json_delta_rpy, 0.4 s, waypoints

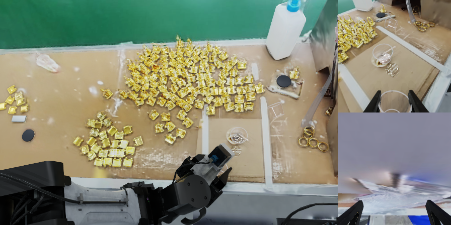R 111 -535 233, 84 -3 -54, 0 -100 5, 95. L 151 -23 34, 59 -60 -54, -73 -69 -4, 40. Camera 1 3 696, 39 14 -91, 5 -99 -13

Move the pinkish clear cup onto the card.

{"right": {"position": {"x": 0.1, "y": 0.1, "z": 0.1}}, "left": {"position": {"x": 15.3, "y": -13.8, "z": 9.1}, "rotation": {"roll": -12.8, "pitch": -9.1, "yaw": 14.0}, "grip": 0.39}}
